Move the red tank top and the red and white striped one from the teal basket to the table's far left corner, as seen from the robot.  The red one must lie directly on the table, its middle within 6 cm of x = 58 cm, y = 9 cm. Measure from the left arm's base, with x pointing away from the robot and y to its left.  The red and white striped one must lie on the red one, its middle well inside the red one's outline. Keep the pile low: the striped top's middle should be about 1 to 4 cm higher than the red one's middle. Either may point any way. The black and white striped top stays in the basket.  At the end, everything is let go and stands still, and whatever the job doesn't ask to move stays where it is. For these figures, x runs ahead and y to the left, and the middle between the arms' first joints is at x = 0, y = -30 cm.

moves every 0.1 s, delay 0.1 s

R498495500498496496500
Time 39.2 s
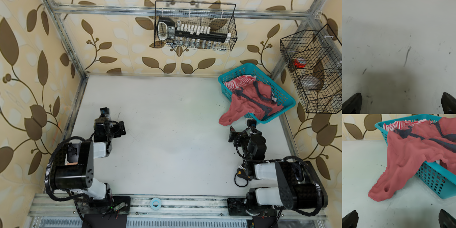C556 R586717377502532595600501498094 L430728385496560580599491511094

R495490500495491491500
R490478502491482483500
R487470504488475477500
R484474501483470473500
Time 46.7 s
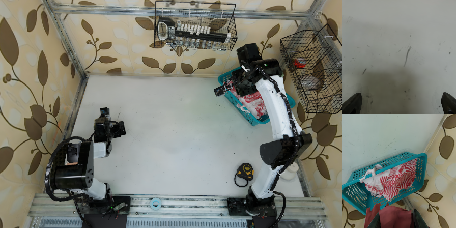C556 R572665396507586550464455582033 L430728385496560580599491511094

R503492493
R502496497
R501493500
R501492502503501500490
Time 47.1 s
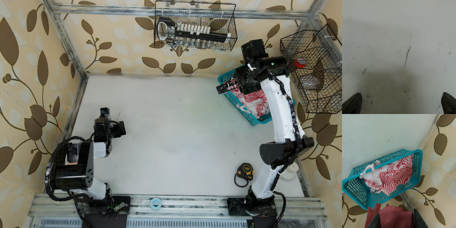C556 R573661393506586550465455582033 L430728385496560580599491511094

R501492502504501500490
R501492502503501500490
R501492502503501500490
R501493502503501500490
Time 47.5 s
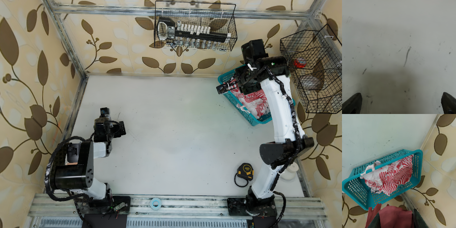C556 R573661393506586551465454582033 L430728385496560580599491511094

R501496502
R501498501
R501498501
R501498501
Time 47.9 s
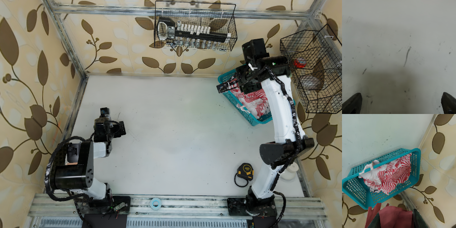C556 R573660393506585552466453581033 L430728385496560580599491511094

R500498501
hold
hold
hold
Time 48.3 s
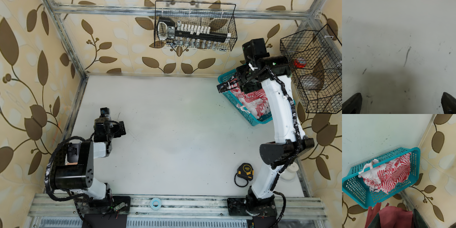C556 R573659393507585552466453581033 L430728385496560580599491511094

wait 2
R487502505502499502490
R474504510503497504490
R450509519504495508490
R432515527505494511490
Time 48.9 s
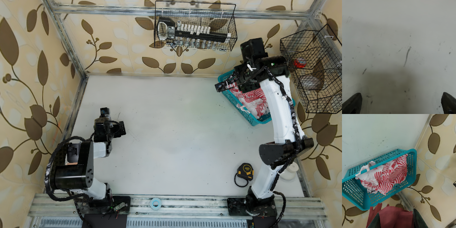C556 R569659395505583555466450579033 L430728385496560580599491511094

R423524531504492512490
R422526532504490512490
R426531528503487509490
R428538524501484506490
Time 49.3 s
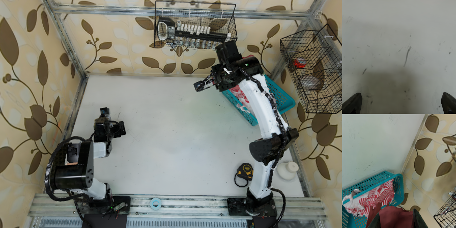C556 R547665403492581558463444574033 L430728385496560580599491511094

R430549520499480502490
R431556517497476500490
R434560510495474498490
R437559504494473497490
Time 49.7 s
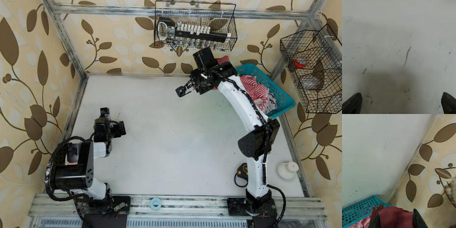C556 R527680409481582554452445568033 L430728385496560580599491511094

R444554488490475497490
R450547476488477498490
R458543463485480499490
R463545454481482498490
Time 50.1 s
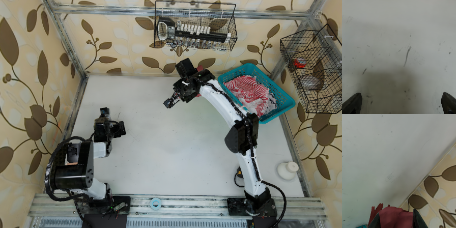C556 R510699407474588540436454561033 L430728385496560580599491511094

R467551449478483497490
R469557445476484495490
R470555444477486496490
R470548443479488498490
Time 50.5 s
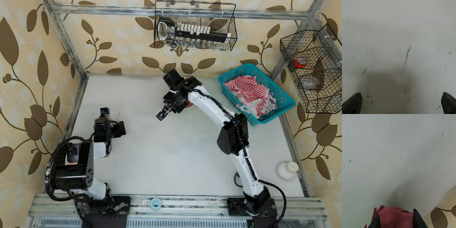C556 R500712395473594521426465558033 L430728385496560580599491511094

R471540444481491501490
R472540443482493502490
R472543444481496502490
R473542445481498503490
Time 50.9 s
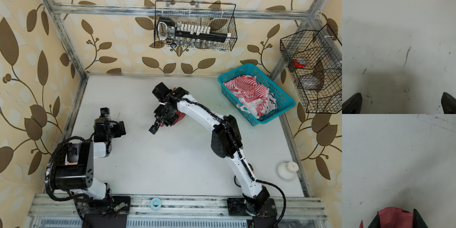C556 R489723381471596506420472553033 L430728385496560580599491511094

R473541446481499503490
R475545444480499502490
R485536457482500500528
R495528468485500499528
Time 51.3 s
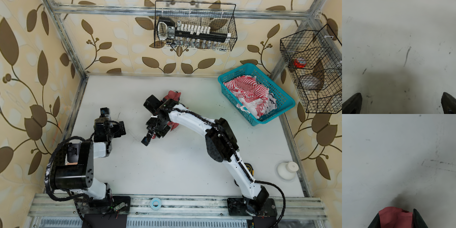C556 R479731369467594498419473553034 L430728385496560580599491511094

R503521478487501498524
R507516483489501498500
R508516484489500497500
R509516483489500497500
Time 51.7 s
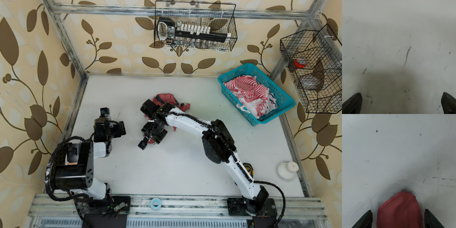C556 R476734366465594494420474554060 L430728385496560580599491511094

R509515485490500497500
R509512489493500497500
R506495491498503496500
R504480492502505495500
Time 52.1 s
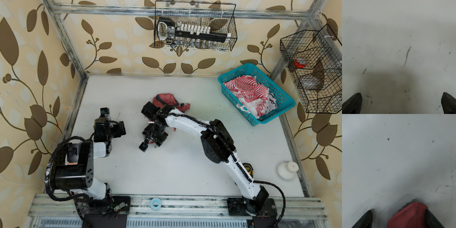C556 R478737363467593487420479556060 L430728385496560580599491511094

R505458490507509492500
R507437490512512490500
R518424498516513491500
R530416509519513494500
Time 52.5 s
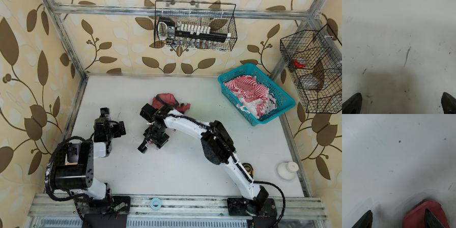C556 R481733359476597490423488562060 L430728385496560580599491511094

R555426523518512496500
R574442532516511495500
R585456538514510495500
R584460541514508496500
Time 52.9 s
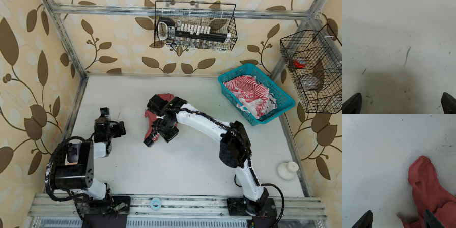C556 R496714363480598504430483570060 L430728385496560580599491511094

R580459538514505497500
R577457535515503497500
R578459532514503497500 L504495494499503501500
R580463529512503496500 L508490487498506502500
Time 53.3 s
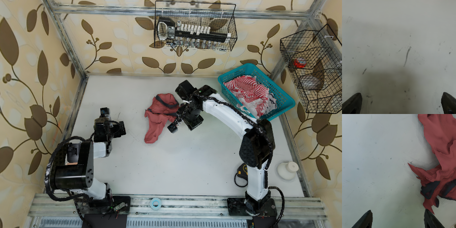C556 R522706375484598513439480576060 L430728385496561579599491511094

R582469527509504496500 L516480475496513503500
R583474524507504495500 L523475465493518504500
R584480521505505495500 L529477458490522505500
R583483517503505496500 L531484453486524506500
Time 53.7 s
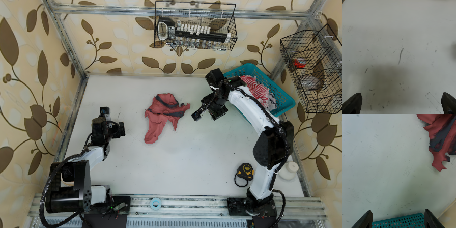C556 R549701385488598518447478582060 L433719380502559581600494502094

R582485515501506497506 L534490455485525506500
R581485515500506498506 L536491458485525506500
R578487518500506497506 L542497462485525505500
R575495518499506496500 L544501465486525505500
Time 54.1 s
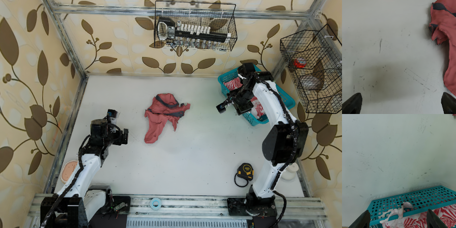C556 R578699391492598518459480589066 L443712368516567573598499479094

R568506515500505491500 L548507471487524505500
R562511512502505487500 L549509476489523505500
R557513513506505480500 L550509482491523504500
R556517516509506475500 L549509487492521505500
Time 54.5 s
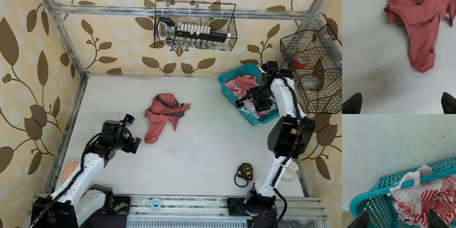C556 R600703394498599515469485594068 L459714359531576557589499454094

R541511515508504479500 L531504493496514503500
R527497515509501484500 L515498499499507502500
R518485515509500489500 L502494502
R512486509507499492500 L500493503
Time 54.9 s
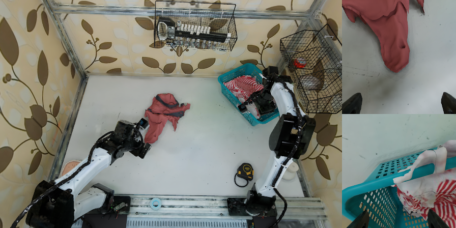C556 R609710396512598517471487595068 L469717355537580547580498440094

R509487505505499493500 L500494503
R509488504504499494500 L500494503
R507488503504499495500 L500495503
R504488502503499496500 L500497501
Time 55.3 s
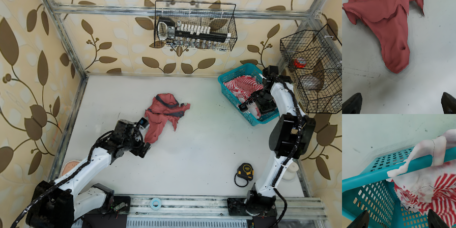C556 R611710398516597519470486594068 L470716356537580548580499440094

R502489501503500498500
R501493500
R500497500
R499500500
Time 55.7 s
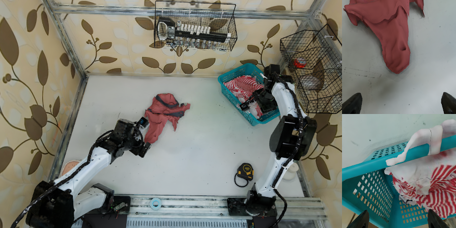C556 R612707398519596522469484594068 L469716356536580548580500440094

hold
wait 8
R500508502 L503506506
R500513504499499501500 L505512511501499499500
R501524509498499502500 L511523520501497499500
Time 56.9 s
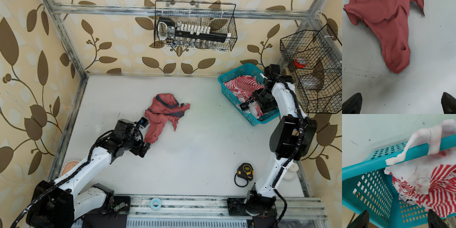C556 R612707398519596522469484594068 L470717356536580547580500440094

R502534514497499502500 L514531527503496498500
R503542514496499503500 L517537530503496498500
R503544511496499503500 L517538531504495497500
R502537507497500502500 L516531529505496496500
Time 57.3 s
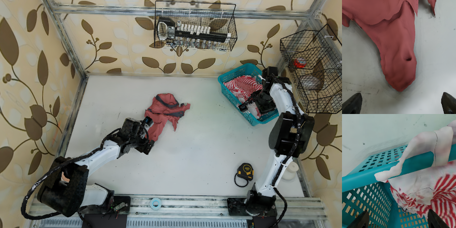C556 R612714400517596521470485594068 L473727364534581547581500442094

R501532504 L515526527506496496500
R500530504499500502500 L512522521506497496500
R500532502 L511520516505498497500
R501527503499500502479 L507512510504498497460
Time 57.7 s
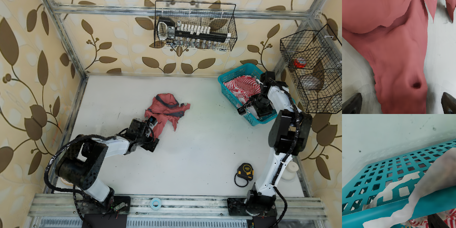C556 R613722401516597520470486594068 L477737371534580550583500444094

R501522503499500501479 L505506505503498498460
R501518501498500501460 L502502502502499498460
R501520499497500501460 L502504499500500499460
R501519499497500501460 L500505497499499499460
